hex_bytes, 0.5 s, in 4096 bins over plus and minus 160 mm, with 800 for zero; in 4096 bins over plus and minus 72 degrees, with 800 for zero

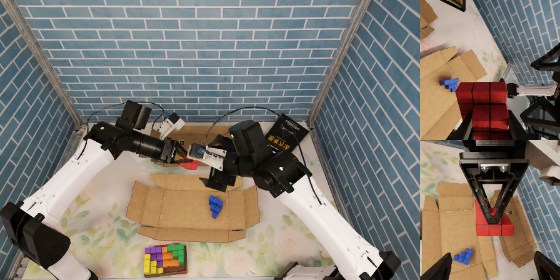R -4 560 384, -64 62 46, 23 -41 88, 90. L -66 586 415, 86 52 1, 46 -75 -48, 35. Camera 895, 0 77 64, 100 0 0

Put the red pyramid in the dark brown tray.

7D68339377EC7F280E0068057FF802800800800ABB
